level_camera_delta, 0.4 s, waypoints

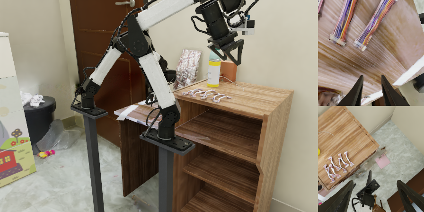R 243 129 809, 48 88 9, 19 0 -98, 94. L -22 475 1307, -13 99 1, -99 -13 -9, 38. Camera 523, 0 35 94, 100 0 0

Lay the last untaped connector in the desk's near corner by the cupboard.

R499501500500499500500 L503483526502432490499
